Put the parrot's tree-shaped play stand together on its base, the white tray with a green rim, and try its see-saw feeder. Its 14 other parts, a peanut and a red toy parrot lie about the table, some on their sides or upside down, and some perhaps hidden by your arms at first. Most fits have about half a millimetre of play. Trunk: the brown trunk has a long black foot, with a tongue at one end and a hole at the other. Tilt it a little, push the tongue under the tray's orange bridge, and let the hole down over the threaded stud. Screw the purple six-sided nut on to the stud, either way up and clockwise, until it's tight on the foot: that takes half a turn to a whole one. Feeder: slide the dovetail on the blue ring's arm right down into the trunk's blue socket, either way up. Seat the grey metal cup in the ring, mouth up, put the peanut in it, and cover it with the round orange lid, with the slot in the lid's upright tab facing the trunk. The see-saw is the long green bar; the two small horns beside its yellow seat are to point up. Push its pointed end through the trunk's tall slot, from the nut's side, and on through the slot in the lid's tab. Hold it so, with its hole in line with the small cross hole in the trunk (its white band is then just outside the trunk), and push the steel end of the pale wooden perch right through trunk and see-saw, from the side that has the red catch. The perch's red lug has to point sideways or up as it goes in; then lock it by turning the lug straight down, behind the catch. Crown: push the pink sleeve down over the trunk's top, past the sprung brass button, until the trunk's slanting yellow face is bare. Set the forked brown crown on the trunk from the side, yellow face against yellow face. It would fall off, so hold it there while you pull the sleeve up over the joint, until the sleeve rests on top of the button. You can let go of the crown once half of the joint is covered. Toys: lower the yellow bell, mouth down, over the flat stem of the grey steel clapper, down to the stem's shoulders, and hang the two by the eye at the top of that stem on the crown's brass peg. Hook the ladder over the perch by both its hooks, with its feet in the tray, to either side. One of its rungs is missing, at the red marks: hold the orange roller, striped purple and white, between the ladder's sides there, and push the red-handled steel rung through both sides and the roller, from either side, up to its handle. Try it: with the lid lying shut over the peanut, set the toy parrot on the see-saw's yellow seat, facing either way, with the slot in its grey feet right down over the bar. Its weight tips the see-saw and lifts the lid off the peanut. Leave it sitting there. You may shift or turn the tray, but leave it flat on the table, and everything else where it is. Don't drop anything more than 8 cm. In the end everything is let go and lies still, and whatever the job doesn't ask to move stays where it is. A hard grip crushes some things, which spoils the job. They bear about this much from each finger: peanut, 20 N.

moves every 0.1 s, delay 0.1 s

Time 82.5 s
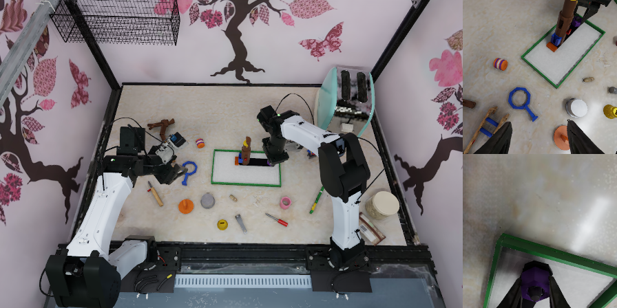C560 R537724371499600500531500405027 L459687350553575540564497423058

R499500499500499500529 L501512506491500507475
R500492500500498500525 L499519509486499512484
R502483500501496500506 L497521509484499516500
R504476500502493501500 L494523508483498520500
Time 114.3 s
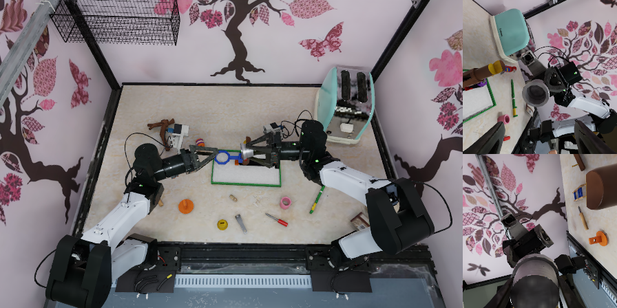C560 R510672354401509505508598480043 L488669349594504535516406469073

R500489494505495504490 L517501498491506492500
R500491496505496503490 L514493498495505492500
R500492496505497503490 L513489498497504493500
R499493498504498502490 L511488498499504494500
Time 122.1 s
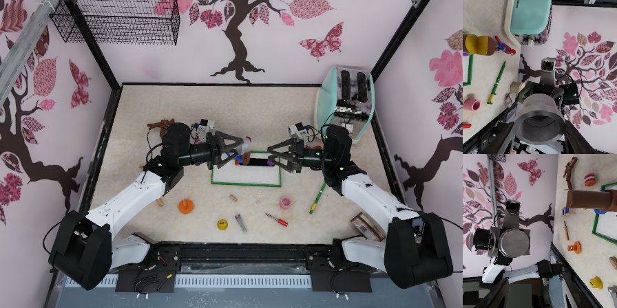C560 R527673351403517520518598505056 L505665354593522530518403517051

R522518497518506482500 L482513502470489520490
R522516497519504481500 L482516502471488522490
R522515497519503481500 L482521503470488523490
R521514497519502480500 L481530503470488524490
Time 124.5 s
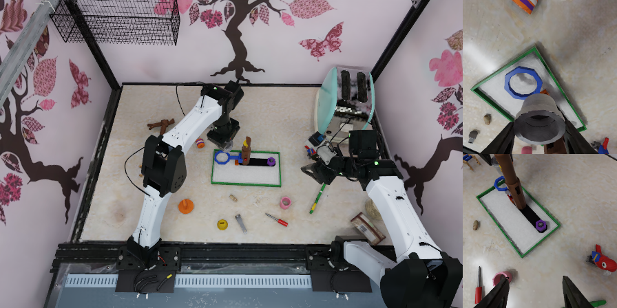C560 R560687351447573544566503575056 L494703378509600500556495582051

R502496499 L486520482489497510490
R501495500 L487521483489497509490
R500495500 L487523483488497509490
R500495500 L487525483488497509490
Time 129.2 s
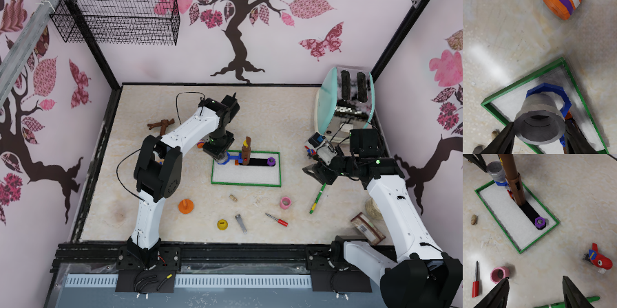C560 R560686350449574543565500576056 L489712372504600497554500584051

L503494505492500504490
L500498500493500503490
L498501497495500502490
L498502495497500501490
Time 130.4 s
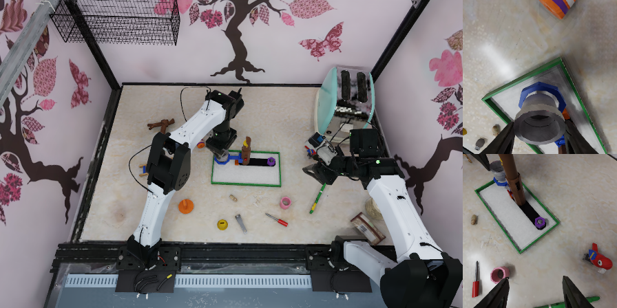C560 R560686350449574543565500576056 L490712374499599490554509584051

L502505502
L503504503502500498490
L503505504504500497490
L503504504505500496490
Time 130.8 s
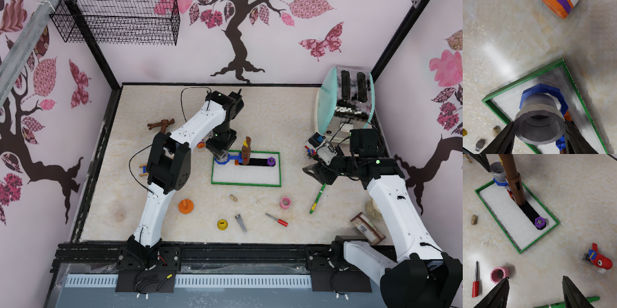C560 R560686350449574543565500576056 L490713373499599489554510584051

L502504503507500495490
L502505503507500495490
L502508503507500495490
L502510503507500495490
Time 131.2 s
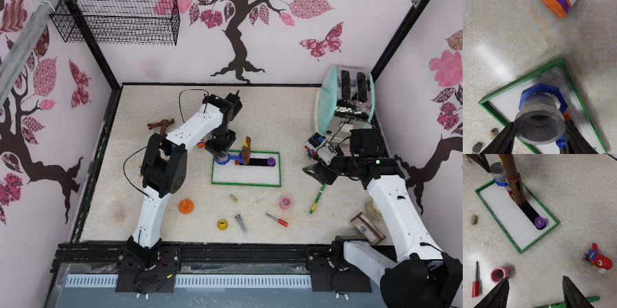C560 R560686350449574543565500576056 L490713373502600494554504584051

L503513503505500496490
L503516504503500497490
L503518504
L503521503
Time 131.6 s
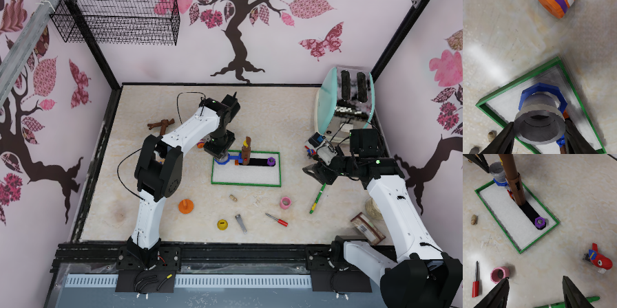C560 R560686350449574543565500576056 L490713373505600499554498584051

L503523503
L503524503
L500500500500500500490
hold
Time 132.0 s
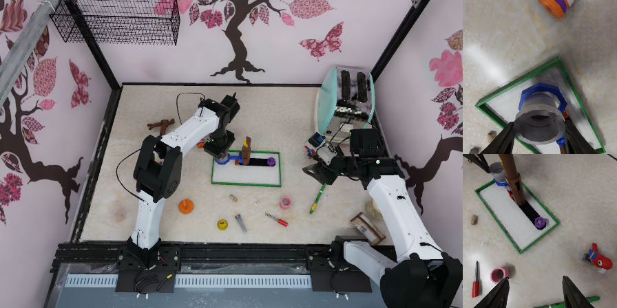C560 R560686350449574543565500576056 L490713373506600500554497584051

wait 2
L501498501
L501494501
L501493502498500502490
L501492504495500503490
L502492505493500504490
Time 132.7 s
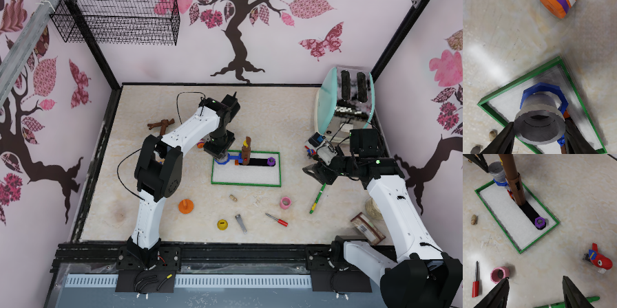C560 R560686350449574543565500576056 L490712373505600498554499584051

L501492502492500506490
L498496497493500505490
L496500494495500504490
L495501493497500502490
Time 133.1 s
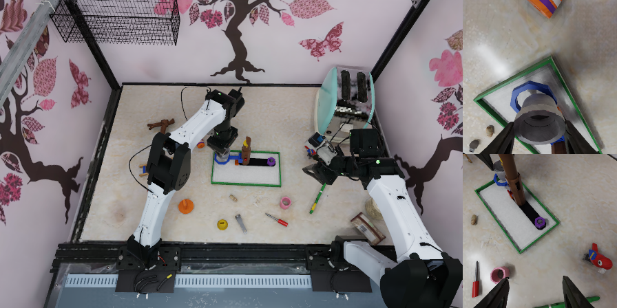C560 R560686350449574543565500576056 L491712375501600492554506584051

L497500496
L498500498
L499499499
L499498500
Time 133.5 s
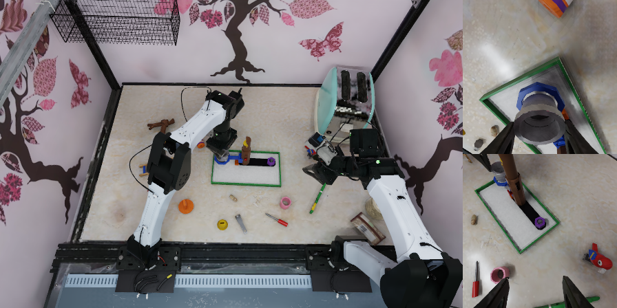C560 R560686350449574543565500576056 L491712374500599490554509584051

L499498500
L499498500
L499498500
L499498500
L500497500
L500497500
L500496501
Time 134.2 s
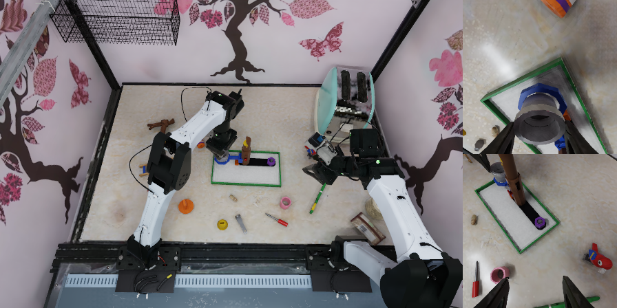C560 R560686350449574543565500576056 L490713373499599489554510584051

L500496501
L501496501
L501496501
L501496501
L501496501
L501496501
L501497501
L501497501
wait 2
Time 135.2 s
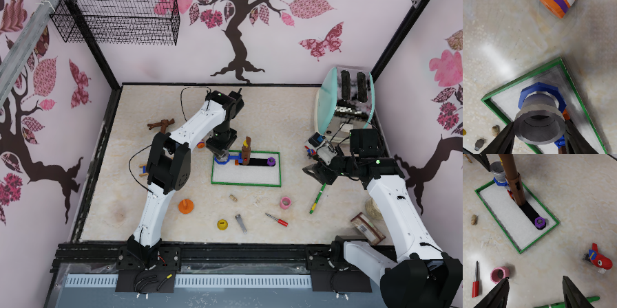C560 R560686350449574543565500576056 L490712374500599490554509584051

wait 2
L500501501
L501502501
L501503502
L501503502502500500490
L501504502503500499490
L501505502504500498490
L501505501504500498490
L502505502505500497490
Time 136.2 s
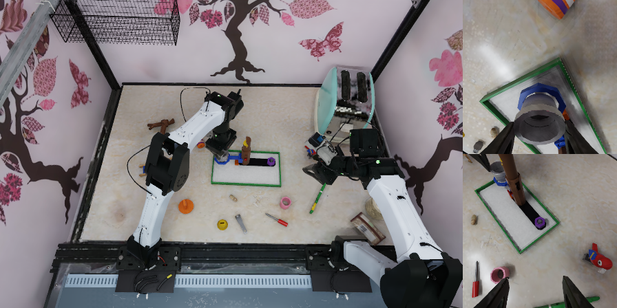C560 R560686350449574543565500576056 L490712373500600492554507584051

L502506502506500497490
L502507501507500496490
L502508502506499496490
L502510503505499497490
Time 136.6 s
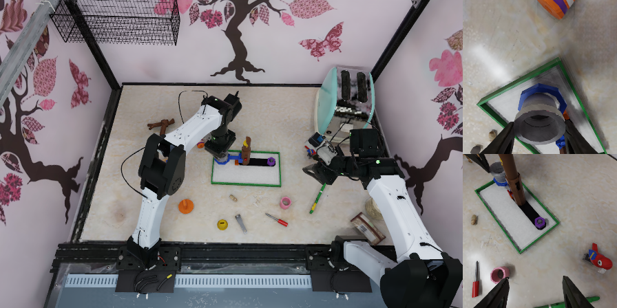C560 R560686350449574543565500576056 L490713373503600497554500584051

L503514503
L503517503
L503517503
L503520503
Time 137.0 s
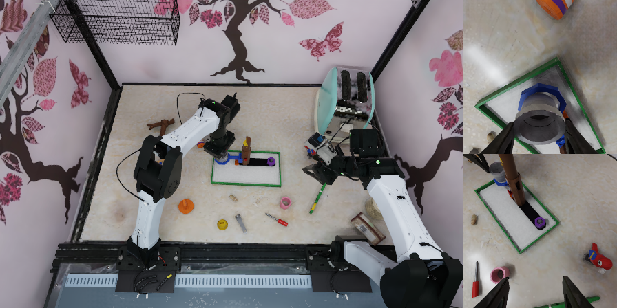C560 R560686350449574543565500576056 L490712373505600500554497584051

L503523503
L503523502
L503523503
L503523503
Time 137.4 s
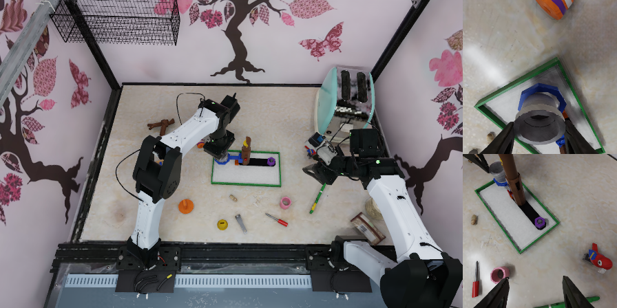C560 R560686350449574543565500576056 L490712373506600501554496584051

L503523503
L503523503
L503523503
L503523503
L503523503
L501508501
L500494500500500500490
L500493501497500502490
L501493503494500504490
L501496503490500505490
L498509499485500508490
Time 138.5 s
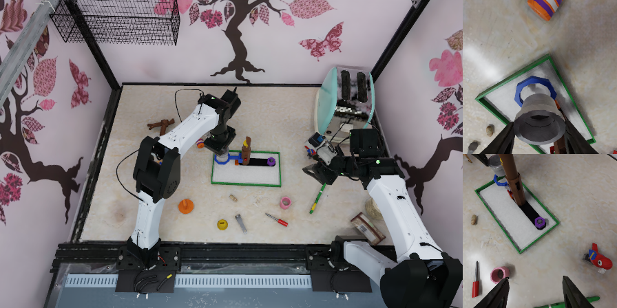C560 R560686350449574543565500576056 L491706375507600503554494584051

L494522491484500508490
L493526487487500507490
L493523487490500505490
L495520491493500504490
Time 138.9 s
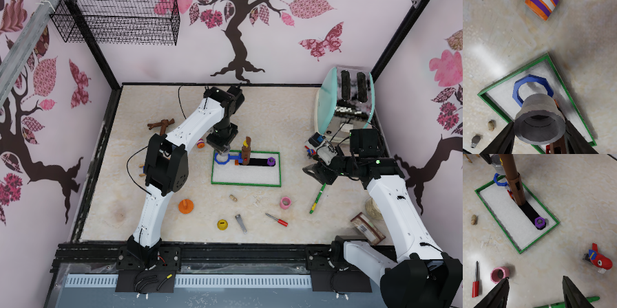C560 R560686350449574543565500576056 L492707376503600496554502584051

L496519494494500503490
L496519494494500503490
L496518495494500503490
L496518495494500503490
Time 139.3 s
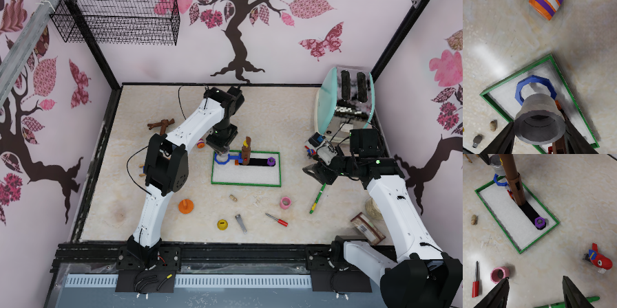C560 R560686350449574543565500576056 L491707375502600495554503584051

L497518495494500503490
L497516495495500503490
L498512496496500502490
L498506497
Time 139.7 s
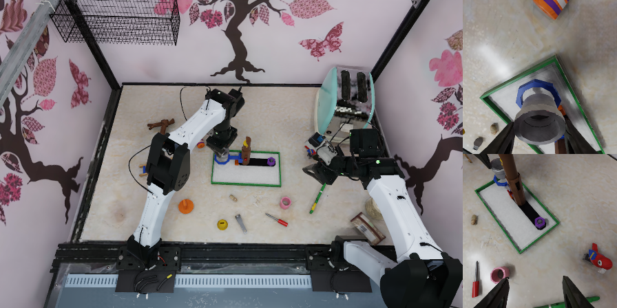C560 R560686350449574543565500576056 L491711374500600491554507584051

hold
hold
hold
hold
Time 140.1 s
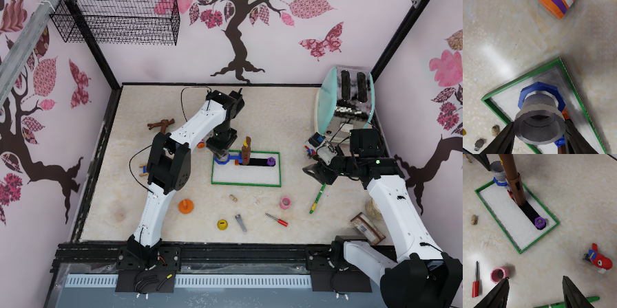C560 R560686350449574543565500576056 L490712374499599490554509584051

L501500500
L500502500
L501502501
L501502501
L503501503503500498490
L503502504503500498490
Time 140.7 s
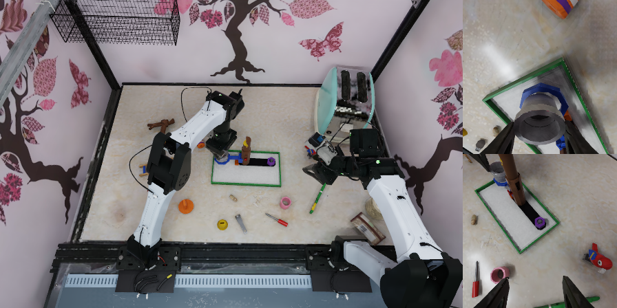C560 R560686350449574543565500576056 L490713373498599489554510584051

L503501505505500497490
L502502504506500496490
L502503504508500495490
L503504504508500495490
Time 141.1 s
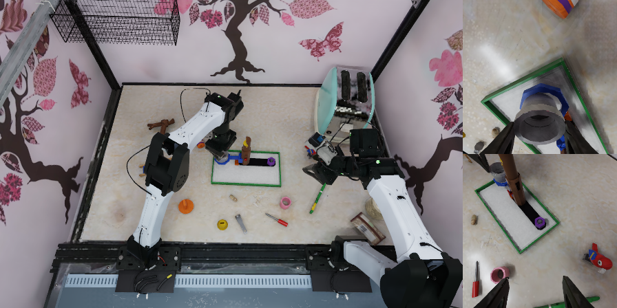C560 R560686350449574543565500576056 L490713373500600492554507584051

L503507504507500495490
L503509504507499496490
L503512504505499497490
L504515504503500498490
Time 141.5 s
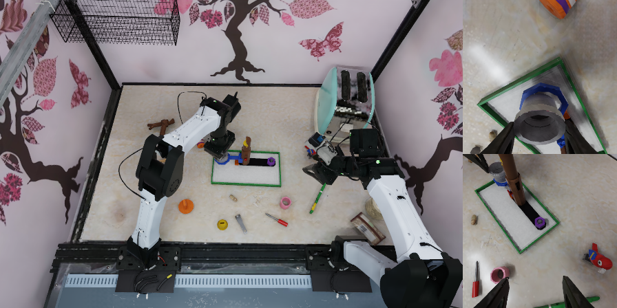C560 R560686350449574543565500576056 L490713372504600498554499584051

L503516505
L503519505
L502522504
L503522504
